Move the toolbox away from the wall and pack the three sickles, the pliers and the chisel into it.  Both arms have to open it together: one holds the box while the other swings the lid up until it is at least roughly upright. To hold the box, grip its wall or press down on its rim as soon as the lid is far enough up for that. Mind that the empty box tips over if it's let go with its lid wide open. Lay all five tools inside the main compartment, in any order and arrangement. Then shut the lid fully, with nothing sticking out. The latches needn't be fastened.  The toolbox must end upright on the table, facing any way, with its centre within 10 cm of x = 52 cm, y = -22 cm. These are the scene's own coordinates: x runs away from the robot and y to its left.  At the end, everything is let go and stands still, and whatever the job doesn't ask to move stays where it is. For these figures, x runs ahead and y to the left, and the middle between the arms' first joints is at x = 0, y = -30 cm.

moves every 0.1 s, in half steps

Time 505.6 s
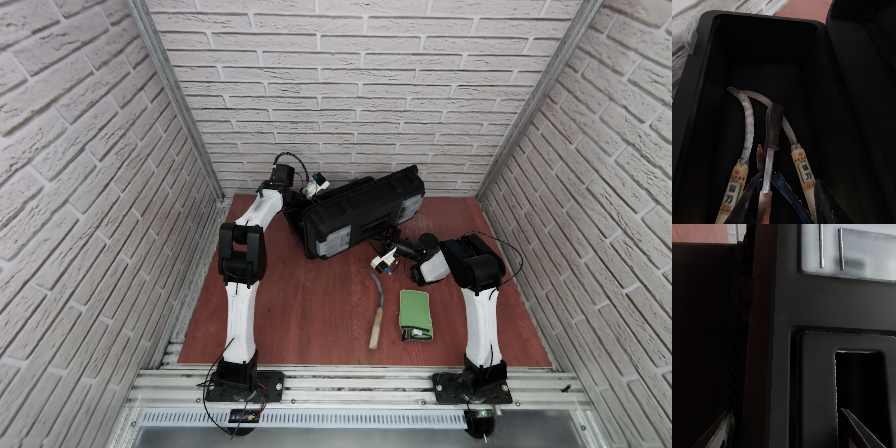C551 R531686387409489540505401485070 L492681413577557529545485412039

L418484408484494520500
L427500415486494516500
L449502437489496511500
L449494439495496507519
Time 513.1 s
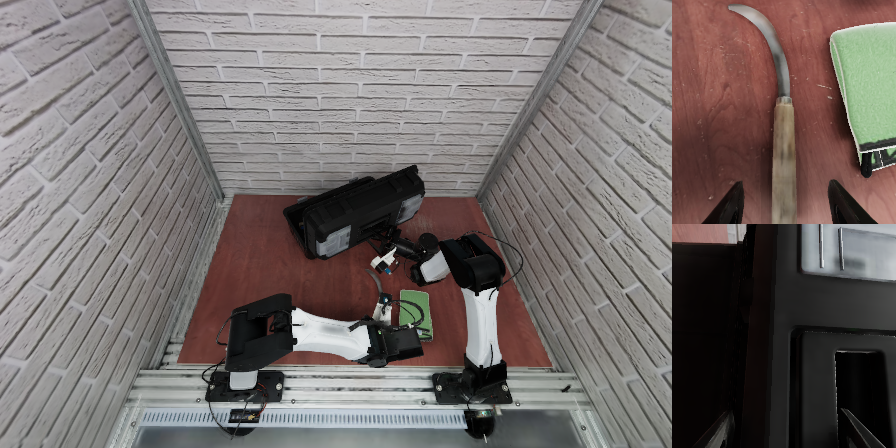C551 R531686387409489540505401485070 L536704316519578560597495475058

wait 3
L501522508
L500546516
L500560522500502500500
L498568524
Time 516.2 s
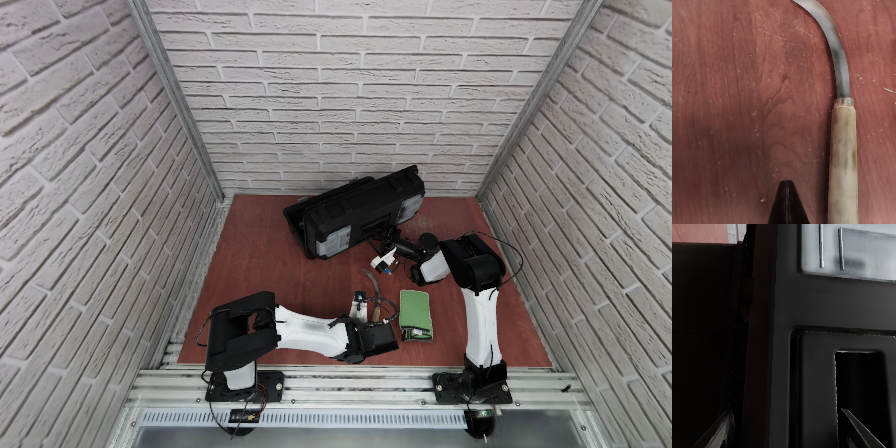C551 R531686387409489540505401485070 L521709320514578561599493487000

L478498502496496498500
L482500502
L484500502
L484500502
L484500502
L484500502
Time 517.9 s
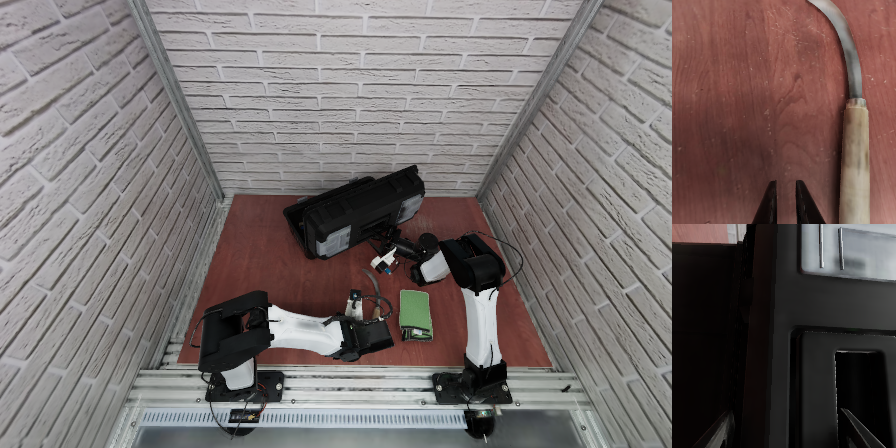C551 R531686387409489540505401485070 L519708320513579560599493488026

L581486486504514504540
L593490482505518506520
L572514493505514508512
L549534505505512510500
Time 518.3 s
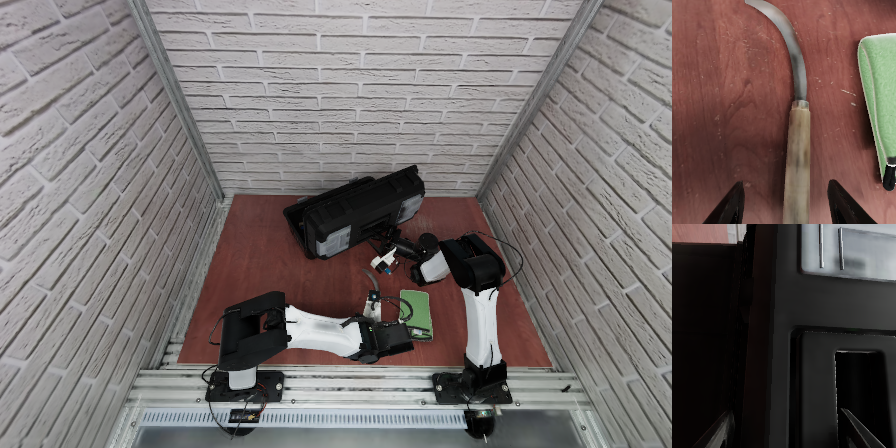C551 R531686387409489540505401485070 L531706319517578560598492482058

L528554517505508510500
L527558525505506506500
L527546523504504500500
L520536522
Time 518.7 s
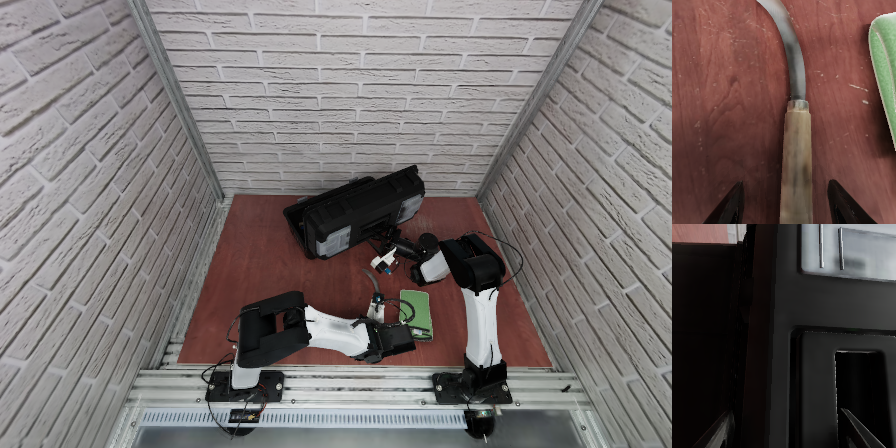C551 R531686387409489540505401485070 L533713321516578560598496480058

L518530516
L513532513
L511532509
L507530507
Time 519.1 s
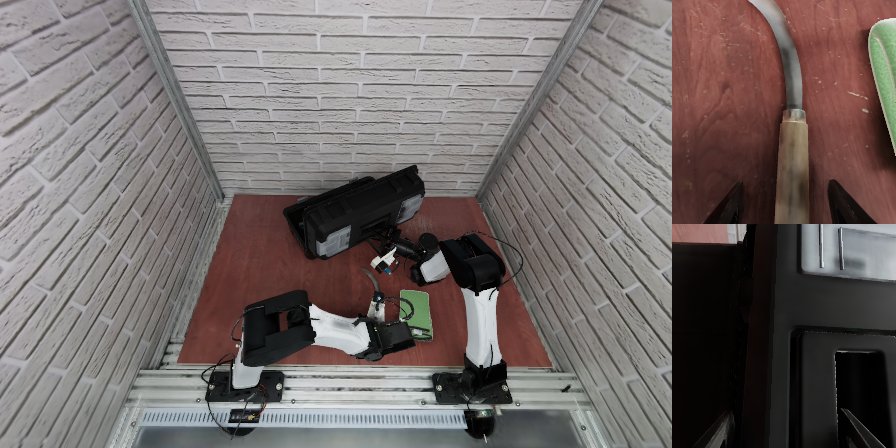C551 R531686387409489540505401485070 L534715322517578561598494480058

L506524503500504504460
L506522503500504504460
L504520502500504504460
L504520502500504504479
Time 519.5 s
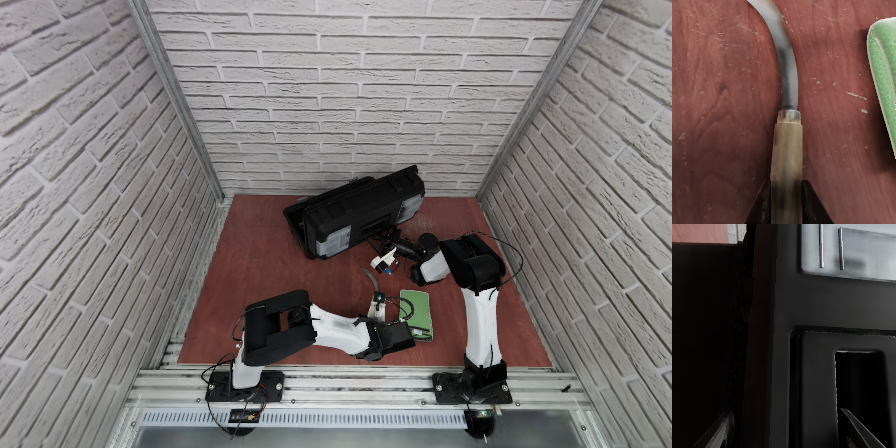C551 R531686387409489540505401485070 L534715323517578561598494480021

L504520502500502504480
L504522502500502504480
L504520502500502504480
L474494501500496502490
L443468498500488500490
L425466498498486500490
L434466499500484498490
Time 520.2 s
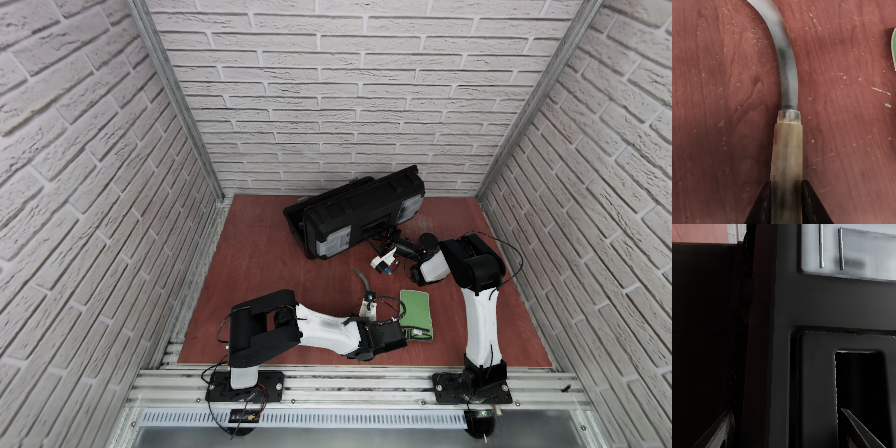C551 R531686387409489540505401485070 L527713322515578560598495483021

L452478503500486496490
L460492500500488498490
L466496502502490500490
L474494503502490498490
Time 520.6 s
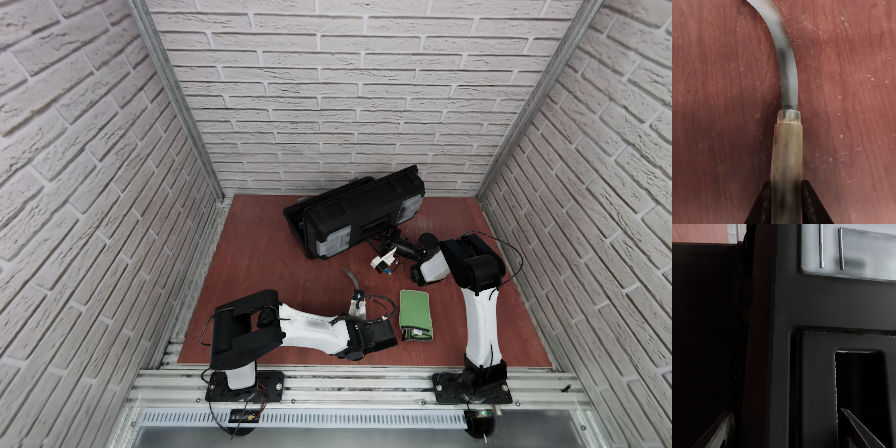C551 R531686387409489540505401485070 L520711321512579560599494489021

L482490504502492496490
L483490506504492498490
L483490506504492498490
L482492504504494498490
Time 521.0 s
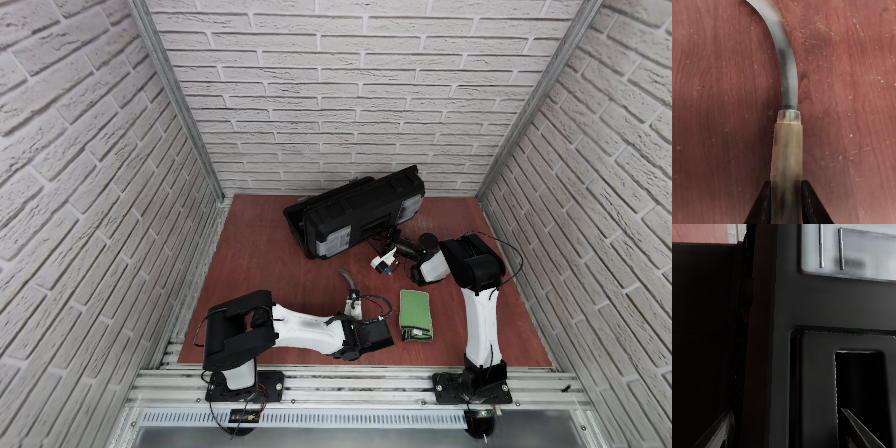C551 R531686387409489540505401485070 L517710321511579560599493492021

L486492505504494498490
L491492507
L499492508
L499494508
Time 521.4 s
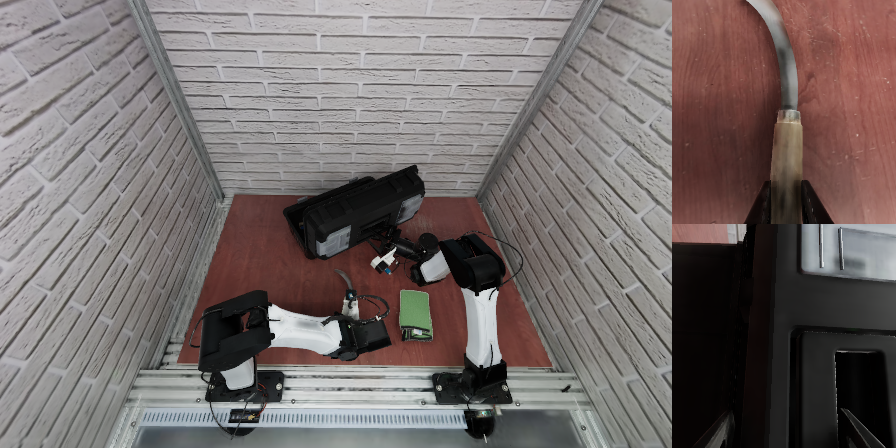C551 R531686387409489540505401485070 L515710321510579560599492493021

L499494506
L499494506
L501494506
L501494506
L501494508
L501494508
L501494508
L501494508
L501494508
L501494506
L501494506
L503494506
L502494504
L502494504
L502494504
L502494504
L502494504
L502496504
L502496502
L502496502
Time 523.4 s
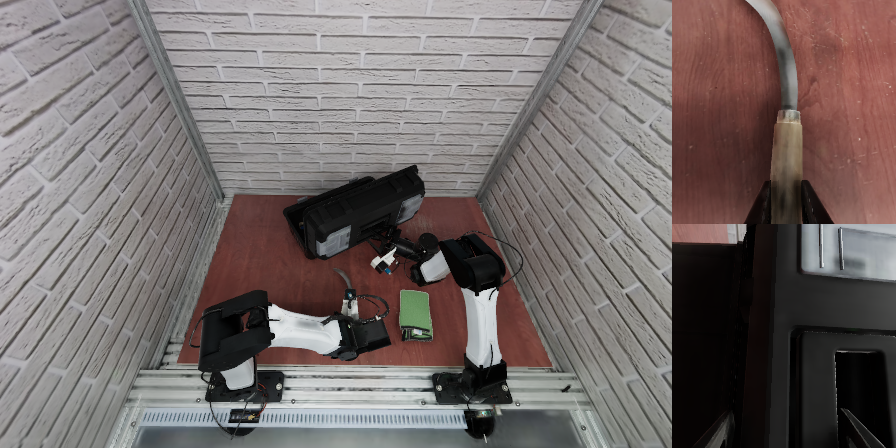C551 R531686387409489540505401485070 L515710321510578561600492494021

L502498502
L504498502
L474494501500494498490
L444492500500488496490
L415490499500482496490
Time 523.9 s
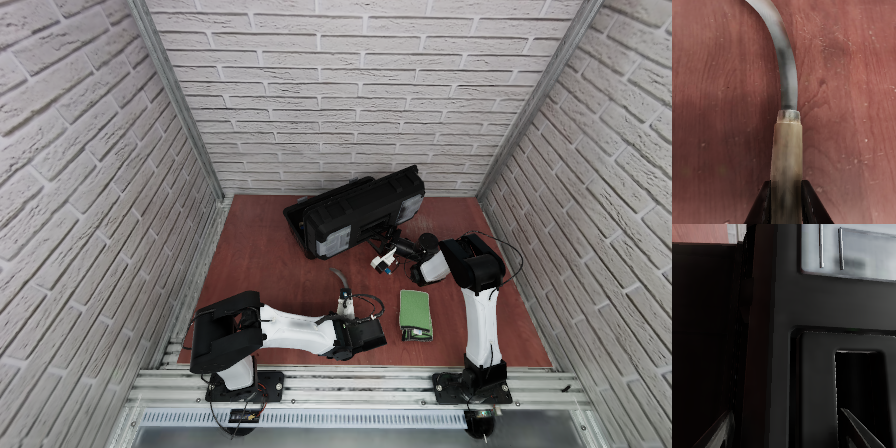C551 R531686387409489540505401485070 L512709322510578562599491496021

L427494497498484498490
L428494503500486498490
L424492508500486498490
L409490511502486498490
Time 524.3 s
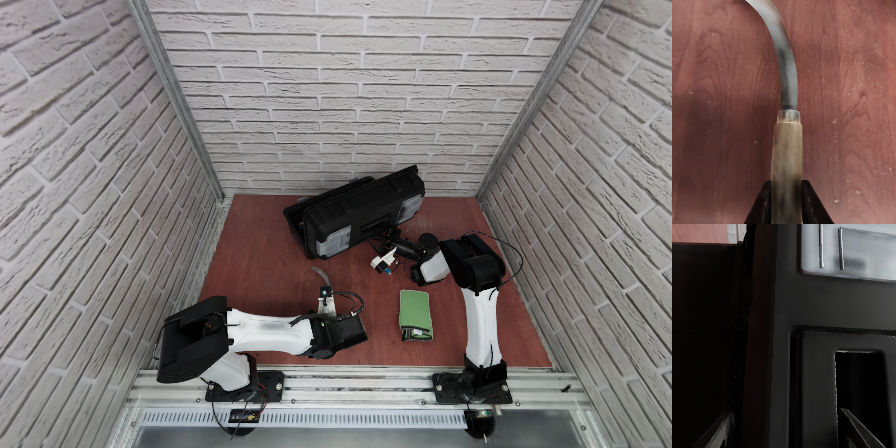C551 R531686387409489540505401485070 L498706323507577563599486506021

L431490509500490500490
L437486515502496502490
L436484521502500504490
L422480528504502504490
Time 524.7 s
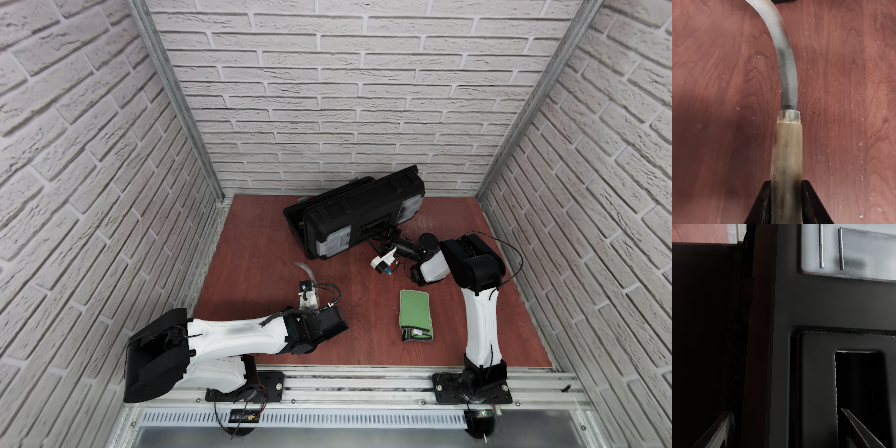C551 R531686387409489540505401485070 L489702326506576565598482512021

L442486520502504504490
L454484523500512504490
L459484528499516506490
L452476539500518504490
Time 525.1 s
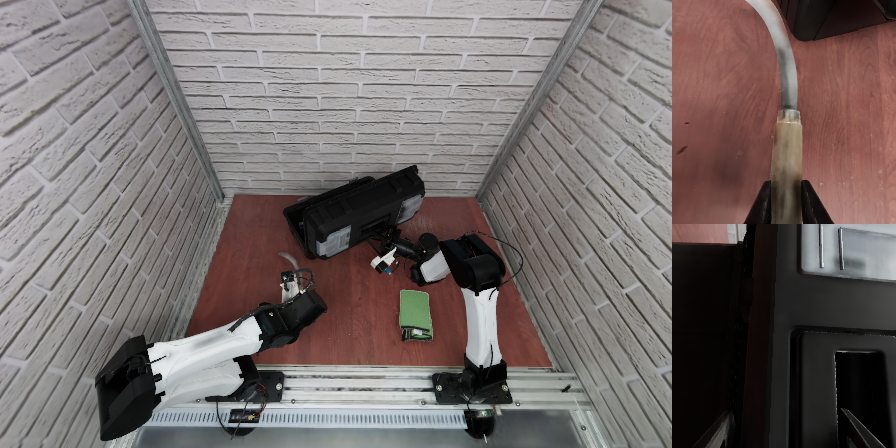C551 R531686387409489540505401485070 L475696332504572569597480515021

L473480529502520502490
L486480536502528500490
L493476545502534498490
L488466562506534495490
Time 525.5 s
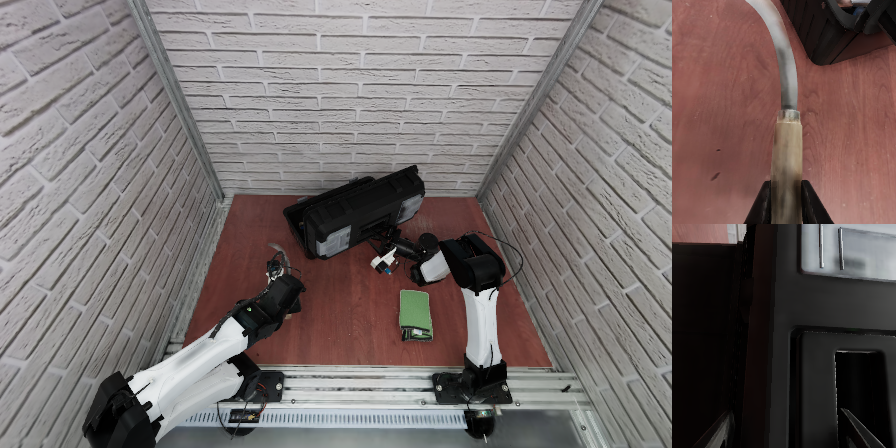C551 R531686387409489540505401485070 L466693339504572570597482514021

L505464550507534493490
L522454560511542491490
L528442574513546487490
L522430592514546484490
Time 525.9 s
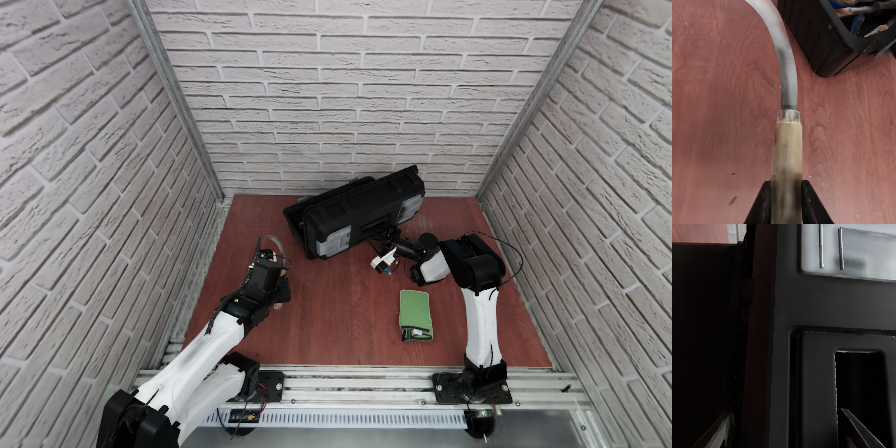C551 R531686387409489540505401485070 L460690346510573568598481506021

L528436580517542486490
L538438580517548486490
L539440586517552486490
L535436601516554484490
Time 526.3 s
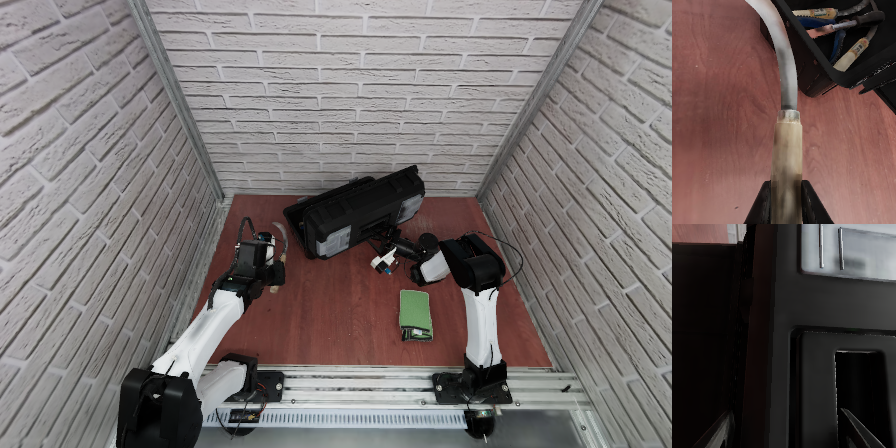C551 R531686387409489540505401485070 L459686356521573565597478494021

L533442583519546486490
L542440580519548486490
L547442584515552486490
L544444594513552487490
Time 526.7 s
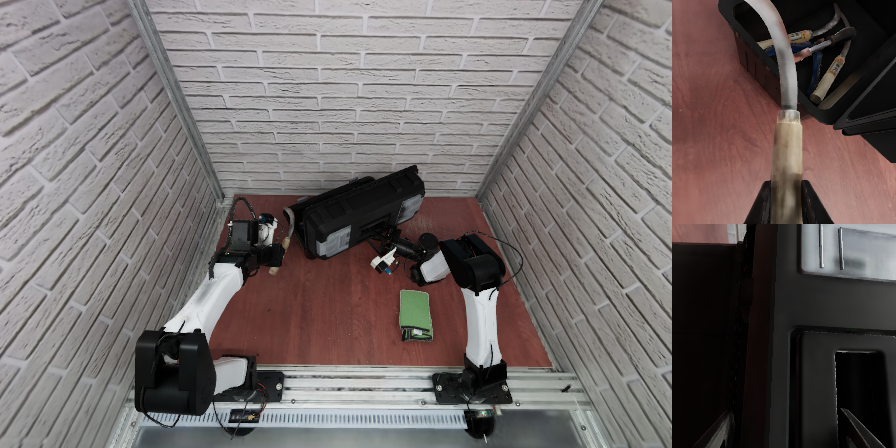C551 R531686387409489540505401485070 L460680369534570563594475478021

L548452594509554487490
L557462583507556487490
L558466574505554487490
L564472570503554490490
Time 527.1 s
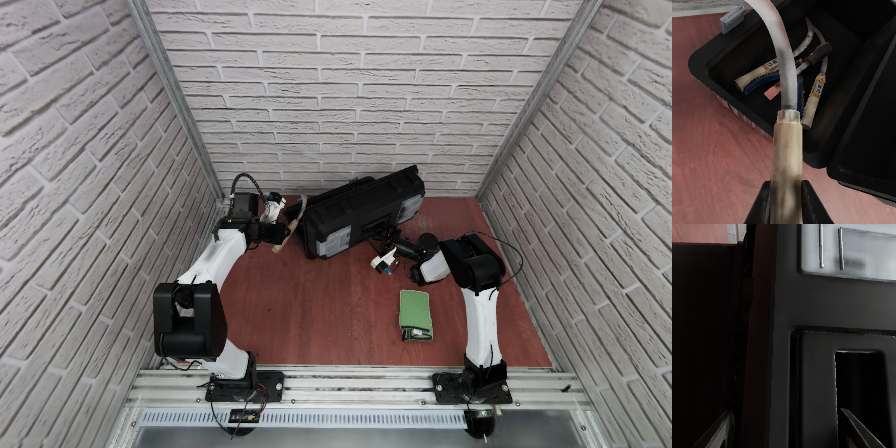C551 R531686387409489540505401485070 L464675383546570555588473460021

L569476565501554492490
L573482563501552492490
L584490556499552492490
L597498546497552492490
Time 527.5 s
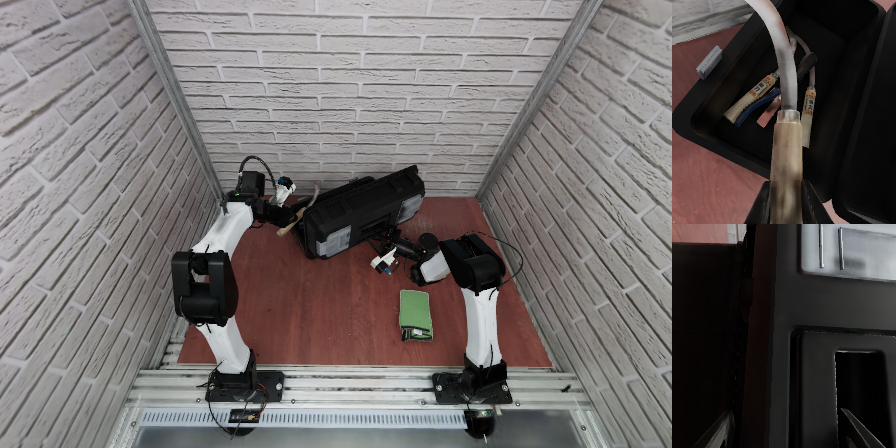C551 R531686387409489540505401485070 L470672396554571545580474445021

L603502546497552492490
L583504526497542490490
L579516524495540492490
L581526524495540492490
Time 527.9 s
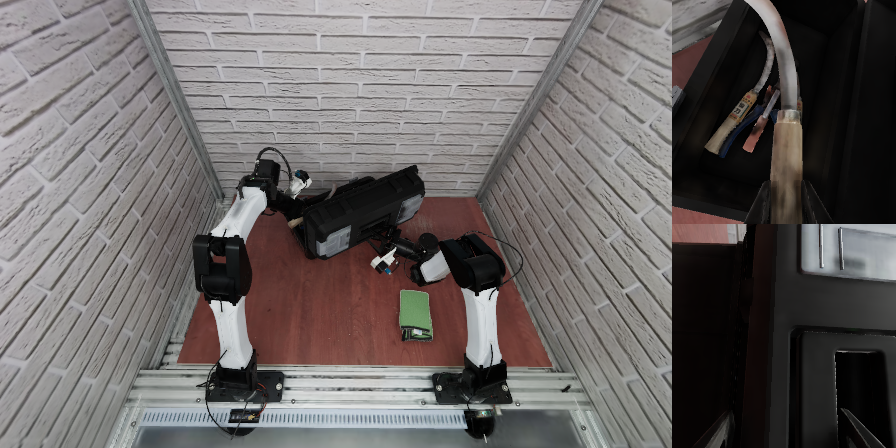C551 R531686387409489540505401485070 L479673403559573535570475434021

L592530539497542492490
L583532524495538492490
L571550511493532493490
L563564504493530493490
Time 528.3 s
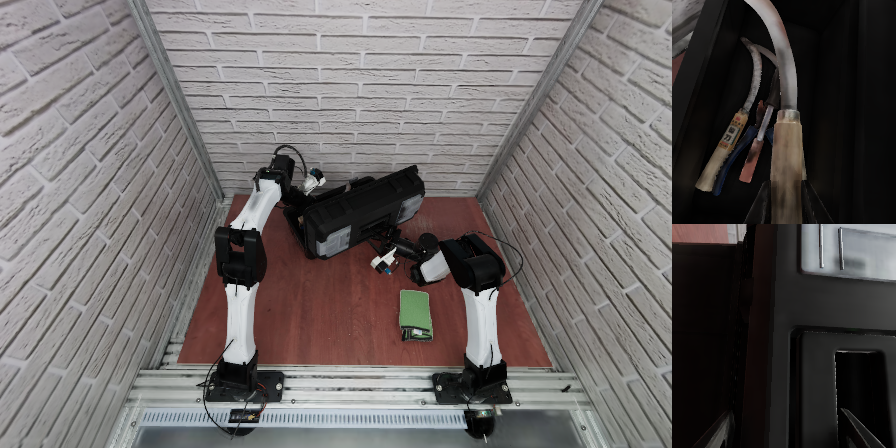C551 R531686387409489540505401485070 L488679409561575526562476426021

L564576512495528492490
L557564510497526490490
L553570507497522490490
L548572501499520490490
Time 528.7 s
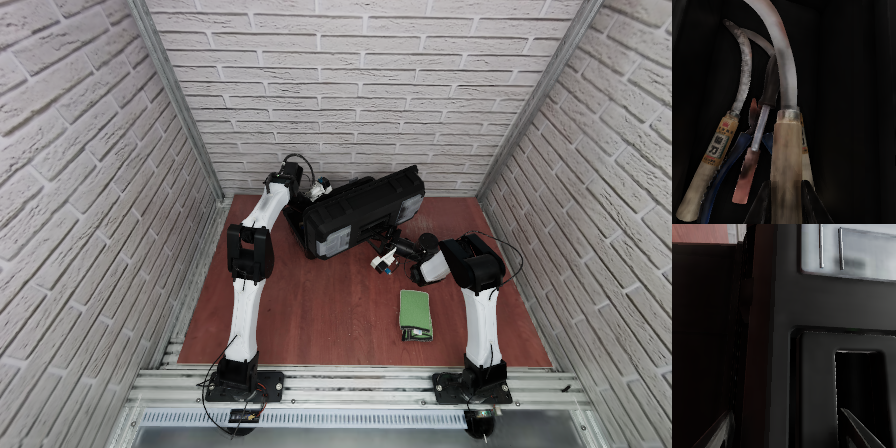C551 R531686387409489540505401485070 L492689411560577520558475423021

L547582507501518490490
L545572505503516488490
L547584507501514488490
L549590509503514490490
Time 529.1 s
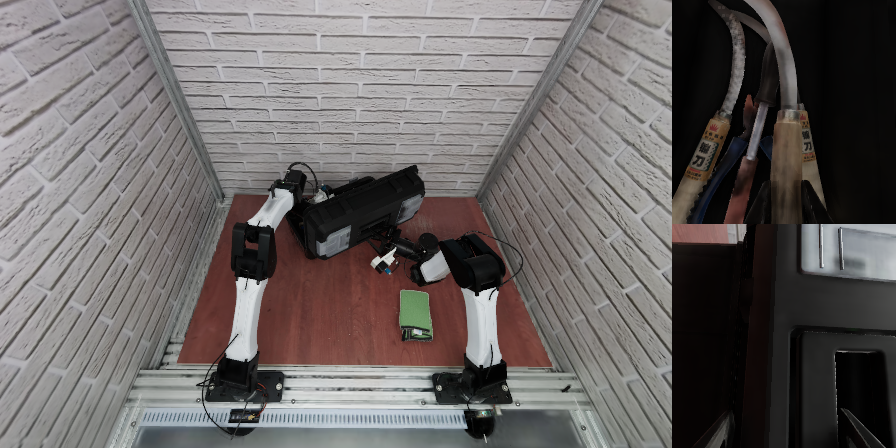C551 R531686387409489540505401485070 L494699411560578517556474421021

L550578513505514487490
L549572509503512488490
L541550506503512490520
L534530502503510488520
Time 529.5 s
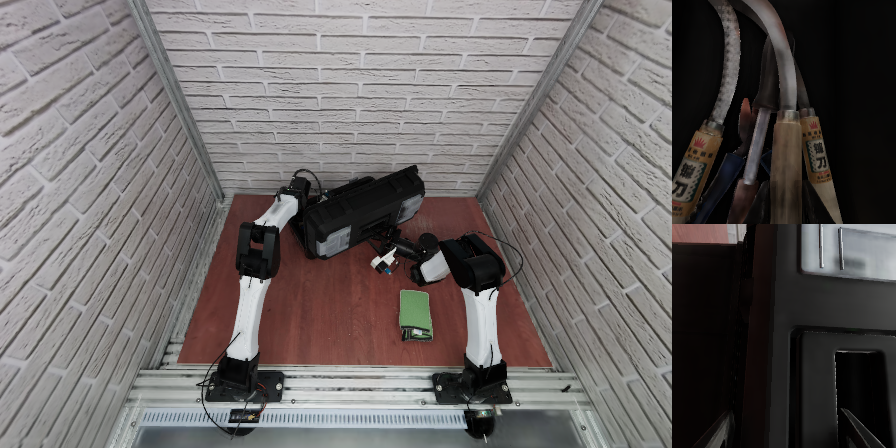C551 R531686387409489540505401485070 L496706412561578517555475420030

L530520501503510488517
L530520499501510490500
L528522495499510490500
L527522493499510490500
L513482487499508492500
L496442478502508496500
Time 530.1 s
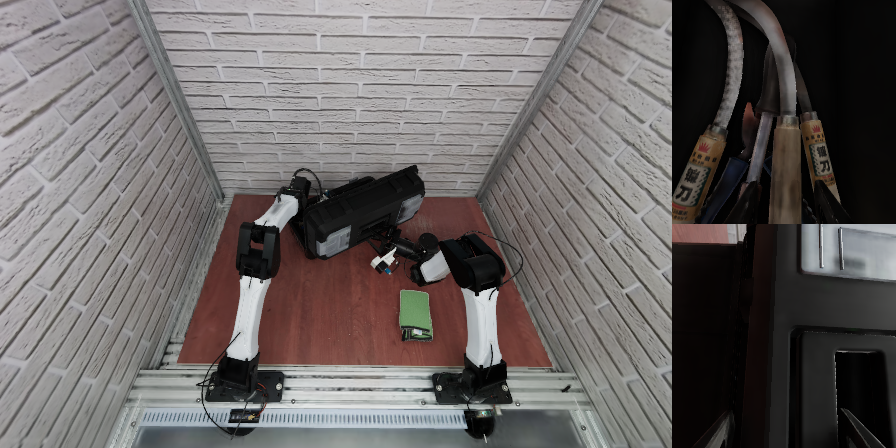C551 R531686387409489540505401485070 L497706413561578517555475420039

L478406466502506502500
L467368457509504505500
L448356449515498505500
L433372439515494505500
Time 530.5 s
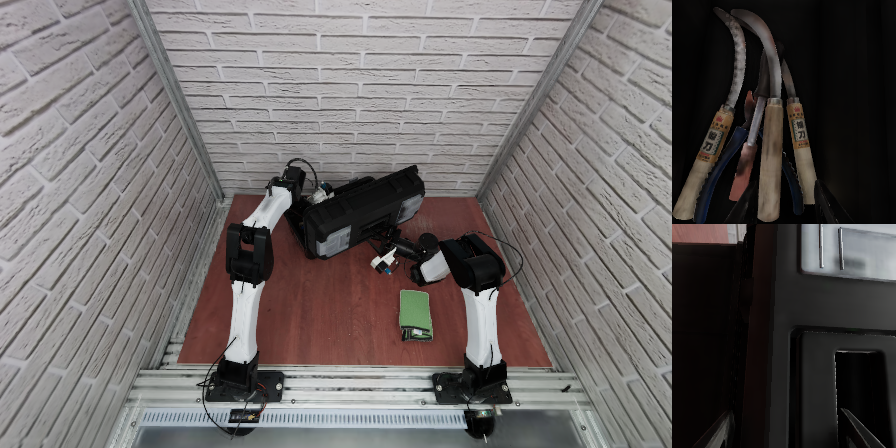C551 R531686387409489540505401485070 L490689406556580522557482420039

L429418435510492501500
L434454443510492497500
L443476450510492495500
L447480457515494490500
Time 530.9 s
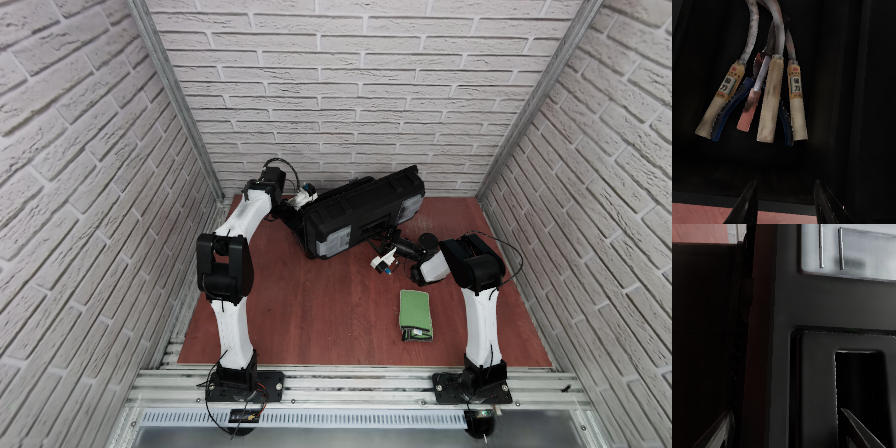C551 R531686387409489540505401485070 L478681396551582526564484425039

L448470463521494488500
L448464467525494487500
L451464469527494487500
L452466467527496485500
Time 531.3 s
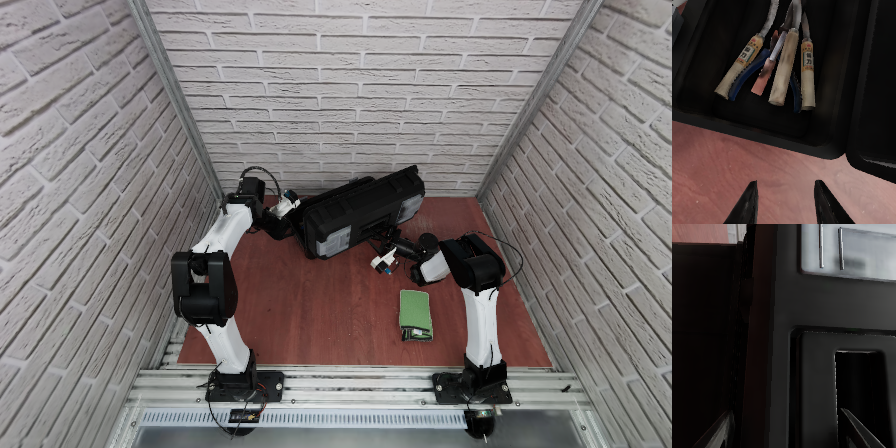C551 R531686387409489540505401485069 L464679385548580536572489431039

L454472465527496485500
L454474465526498483500
L456476464526498483500
L456476464527500485500
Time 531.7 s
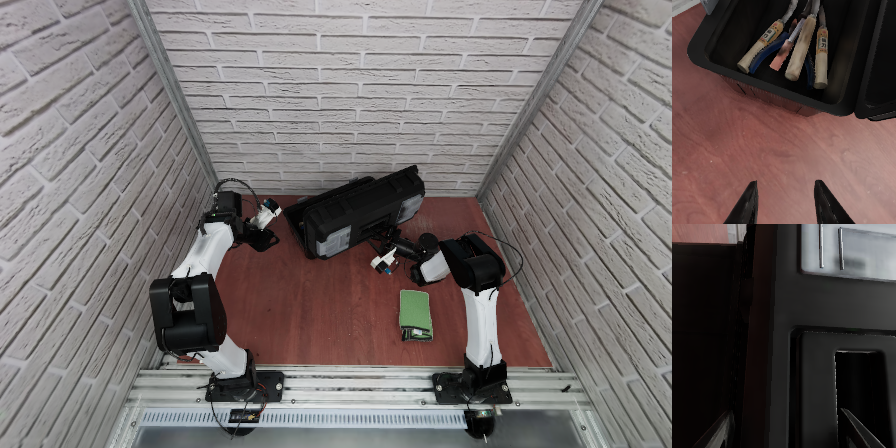C551 R531686387409489540505401485069 L452678376545576546578492438039

L456478462527500485500
L456478462527502485500
L462480466525502487500
L482482480523508488500
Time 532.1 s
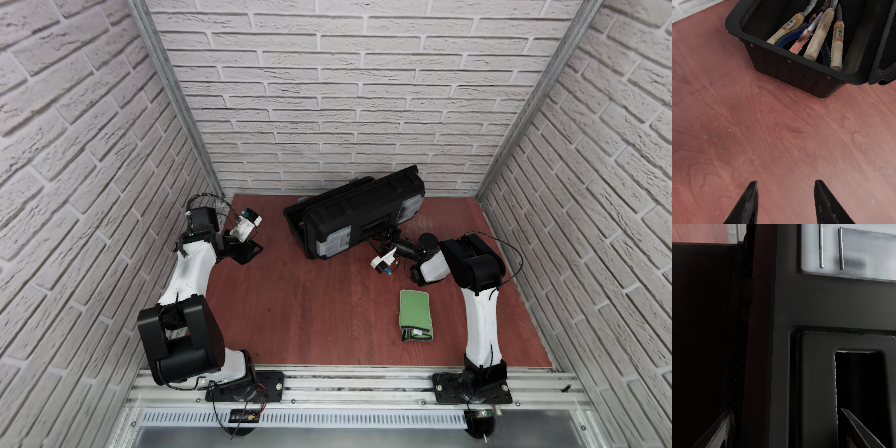C551 R531686387409489540505401485069 L441678368542572555583494444039

L490484485521510488500
L493484489519512488500
L491486487517510490500
L495484488517510490500
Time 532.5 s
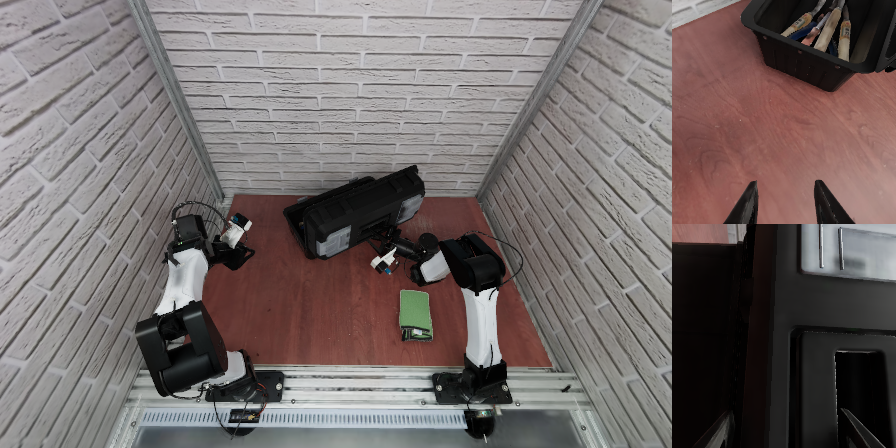C551 R531686387409489540505401485069 L435678365541570559584496446039

L503484490515512490500
L505486491515512488500
L507488491513512489500
L509490491511510489500
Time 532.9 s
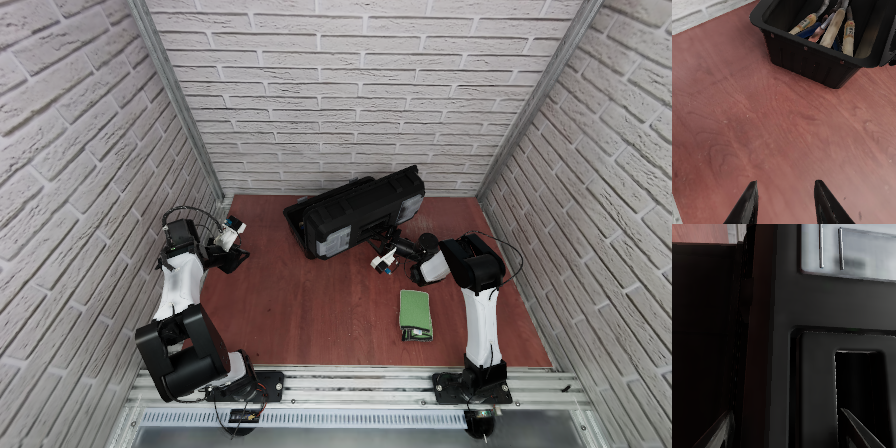C551 R531686387409489540505401485069 L432677363541568561584498446039

L511490491511510489500
L511488491511510489500
L516490494509512489500
L518490498509512489500
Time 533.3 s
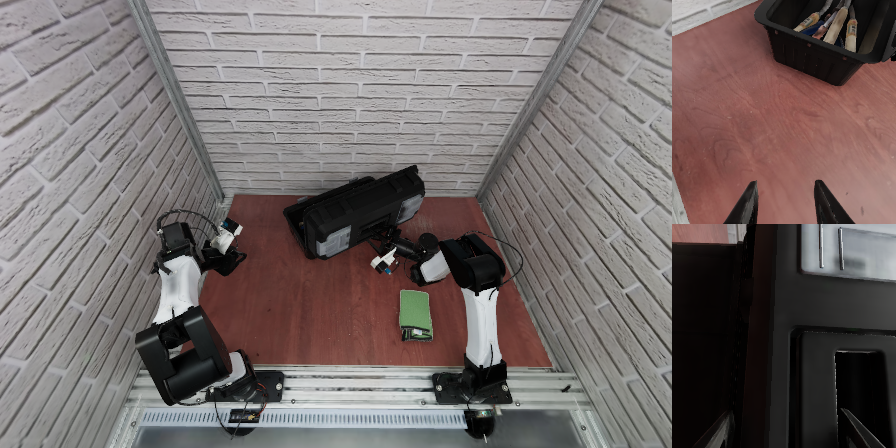C551 R531686387409489540505401485069 L430677362540567562585499447039

L522490502509512489500
L522490502509512487500
L522490502509512487500
L522490502509510487500
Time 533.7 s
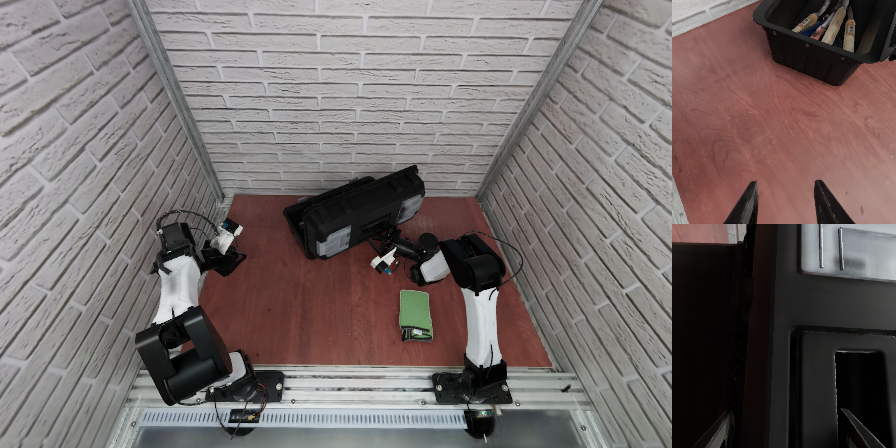C551 R531686387409489540505401485069 L431677362541567562584499446039

L522490502509510489500
L520490502507510489500
L521488504509510489500
L521488504509510489500
L521488504509510489500
L521488504509510489500
L521488504509510489500
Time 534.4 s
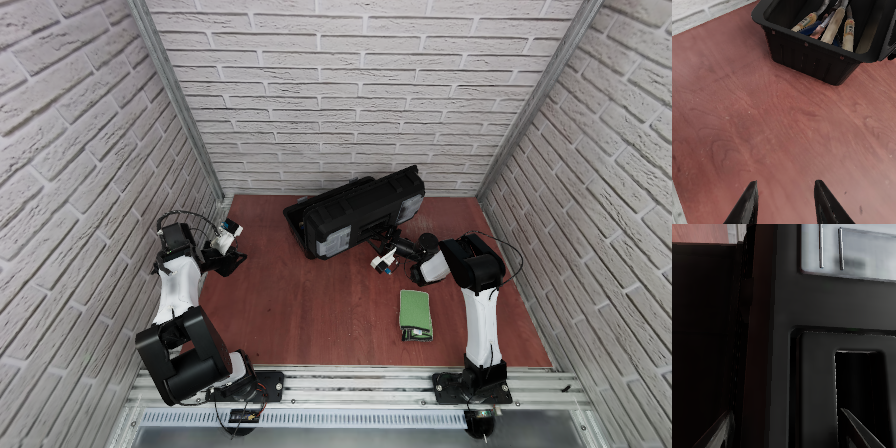C551 R531686387409489540505401485069 L431678361541567562584498446039

L521488504509510489500
L519490504507510489500
L515492505507508491500
L508494503506506495500
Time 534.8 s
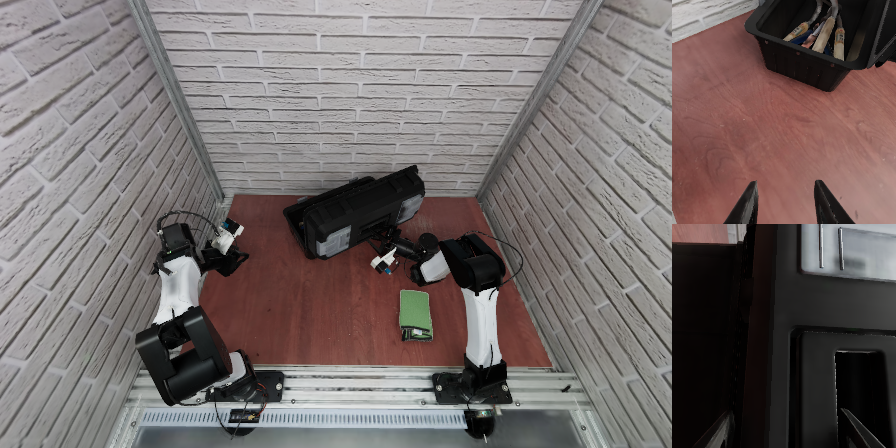C551 R531686387409489540505401485069 L433676361545564562583497444039

L506496503
L502498504
L502498504
L502498504
L502498504
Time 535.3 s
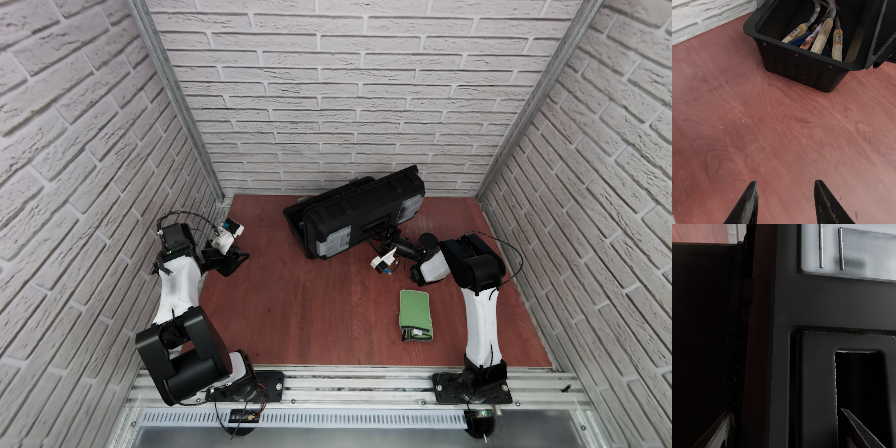C551 R531686387409489540505401485069 L433676361546564562582497443039

L502498504
hold
hold
hold
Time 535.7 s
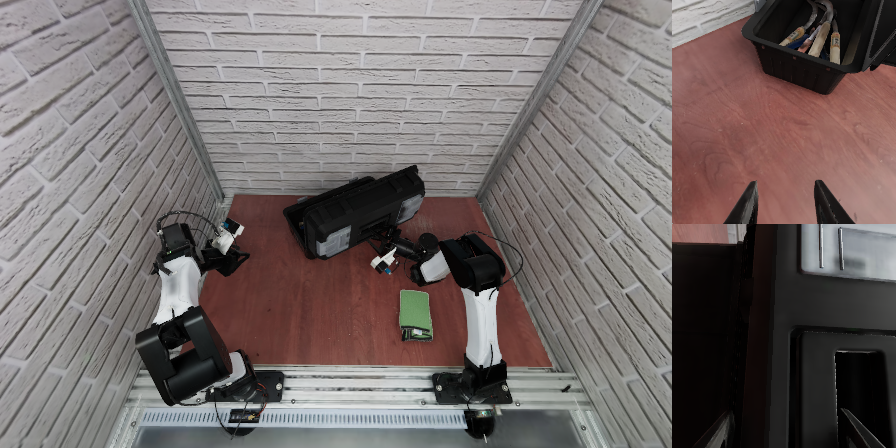C551 R531686387409489540505401485069 L433676361547563563582497442039

hold
hold
hold
R484488486487506493490
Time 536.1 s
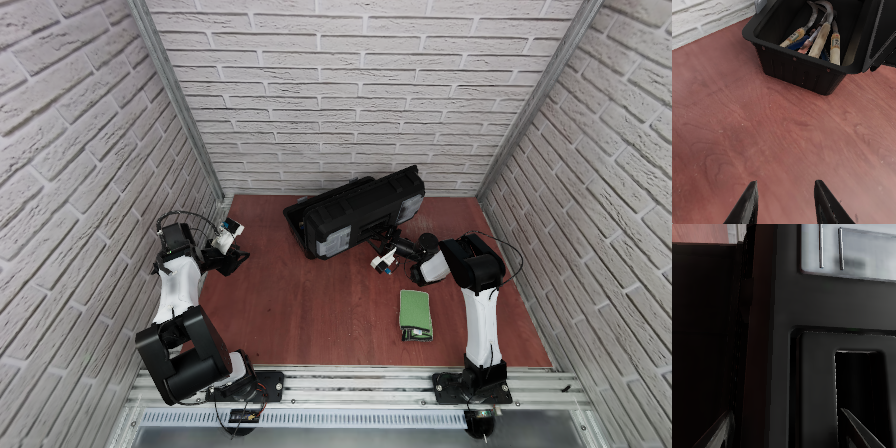C551 R531686387409490540505401485069 L433676362547562563582497442039

R471476471475514489490
R459468458462522482490
R453466451458524480490
R448466449458522482490
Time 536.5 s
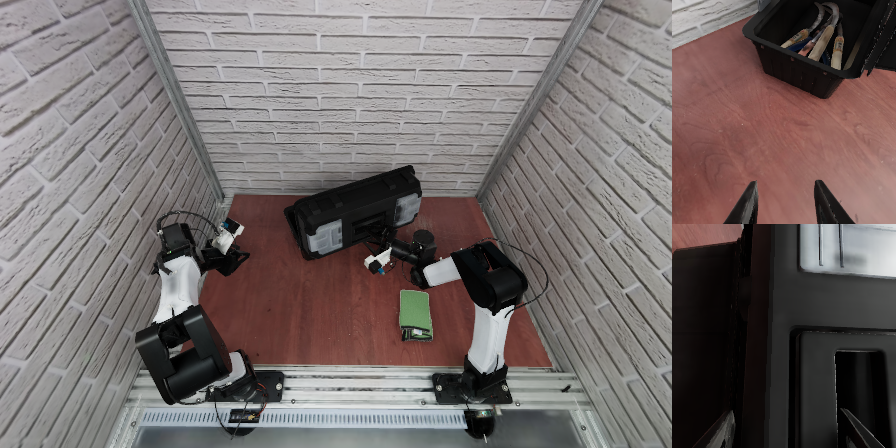C551 R527683383414504551496400502069 L433676362547562563582497442039

R448468449460520484490
R448472447460518486490
R448474447461518488490
R448476449459516490490
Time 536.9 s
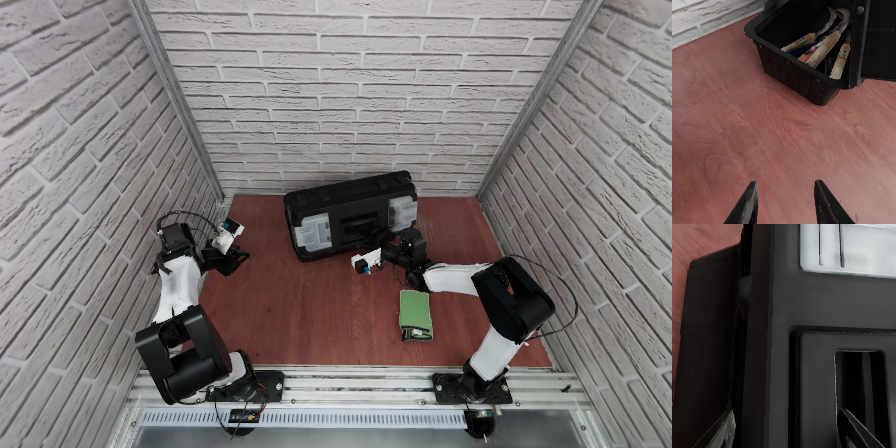C551 R520680377425526561490404528069 L433676362547562563582497442039

R447478451457514490490
R449480453455514493490
R449482451453514495490
R450484449453514497490
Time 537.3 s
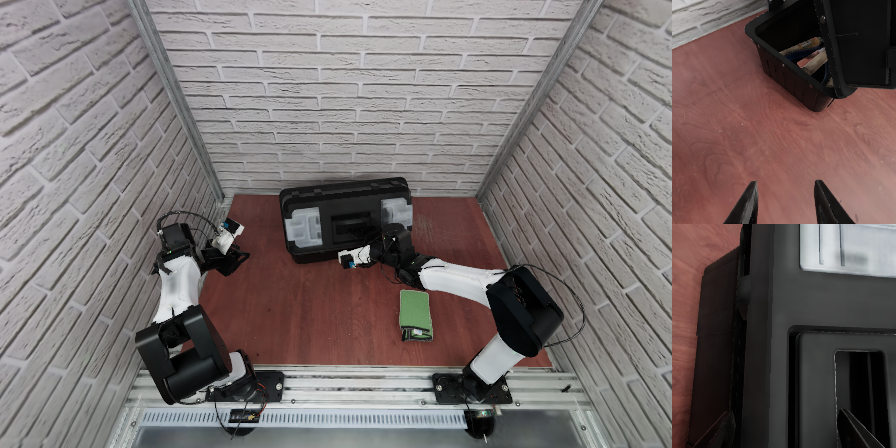C551 R514678374435543563490413549069 L433676362547562563582497442039

R450486445452514499490
R454488448448512501490
R455492452444510504490
R459498470442504506490
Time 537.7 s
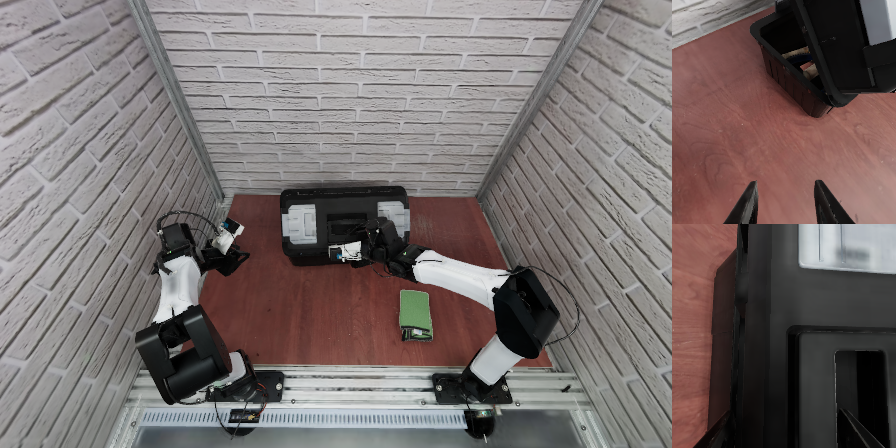C551 R511677371445559560495426568069 L433676362547562563582497442039

R460502482441500508490
R465508496439494510490
R468514503437492513490
R466520505435490517490
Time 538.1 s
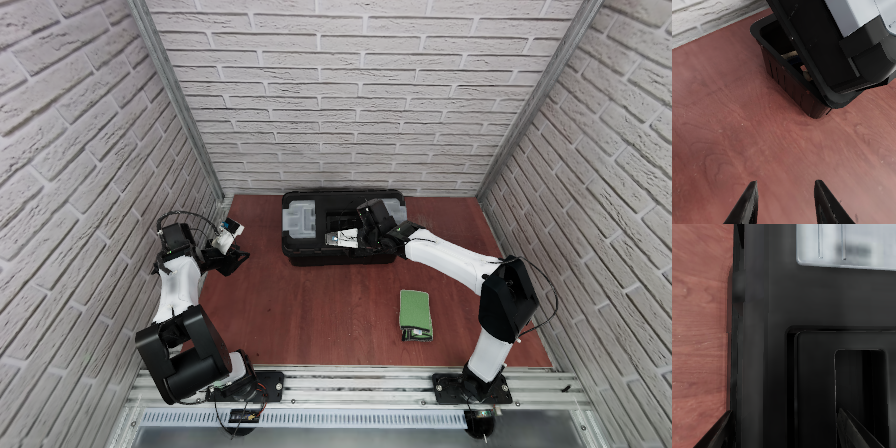C551 R510677375449573546496445583069 L433676362547562563582497442039

R467524507435490517490
R468522497450492519490
R468524499452494519490
R468526501456496519490
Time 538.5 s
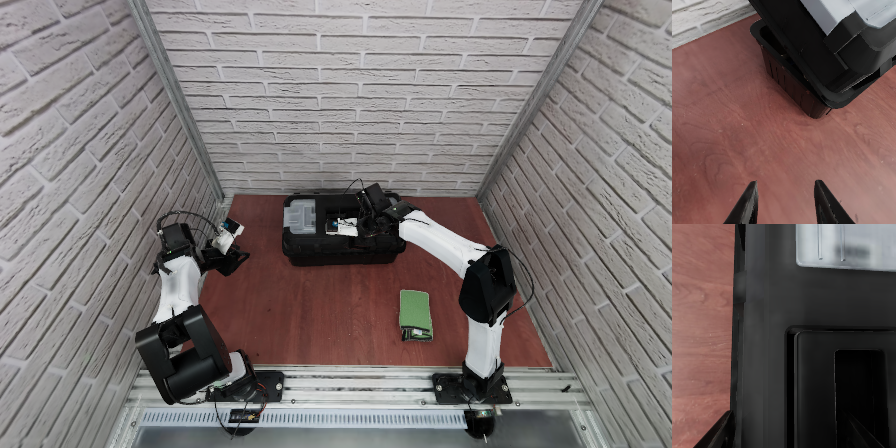C551 R510677379449580530495463593068 L433676362547562563582497442039

R468528505451496517490
R468526499460498518490
R470526499464498518490
R470528499466500518490
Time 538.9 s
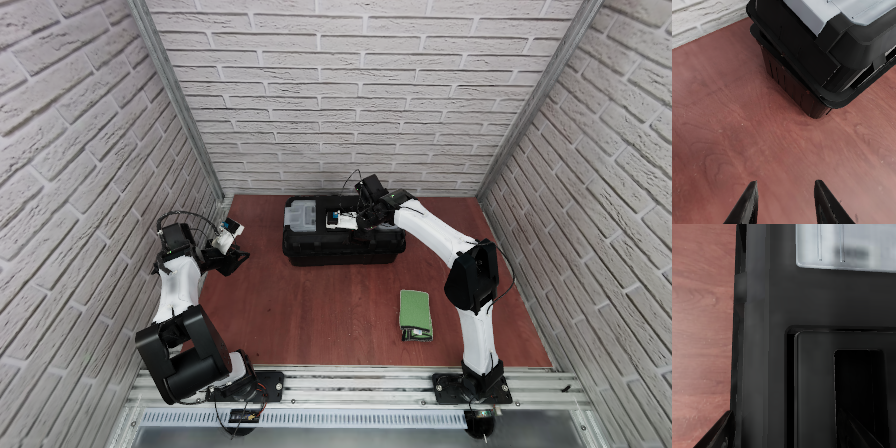C551 R510678381448583518495475597068 L433676362547562563582497442039

R470528501464500518490
R470530503463500516490
R470532503463502516490
R470530501469502515490
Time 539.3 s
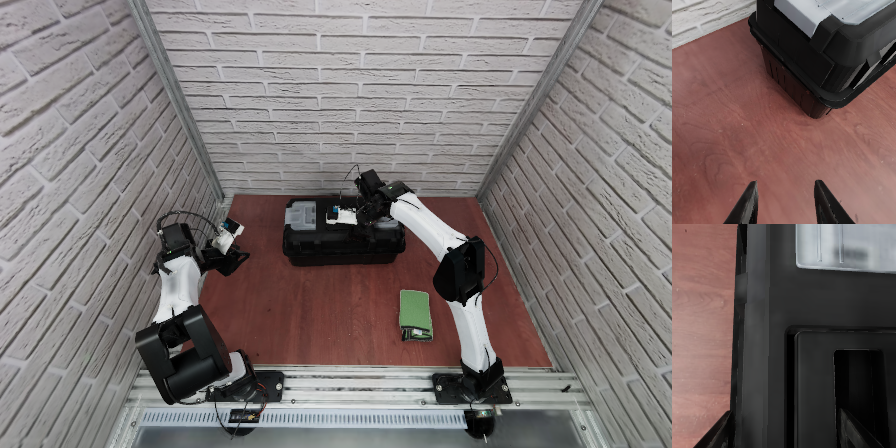C551 R509679383447584509494486599068 L433676362547562563582497442039

R470526497475502515490
R469526495481502514490
R471524495482504516490
R471524495484504516490
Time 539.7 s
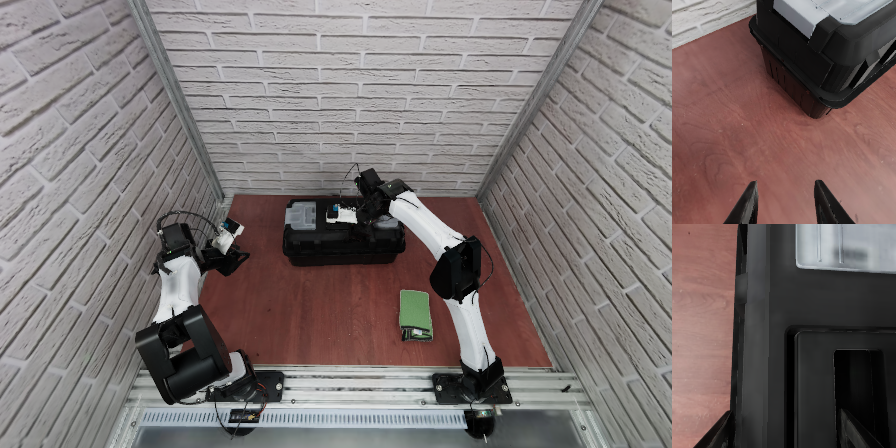C551 R509679383447585507494488599068 L433676362547562563582497442039

R471524493484504516490
R471524493484504516490
R471524493483504514490
R471524493483504514490
R471524493483504514490
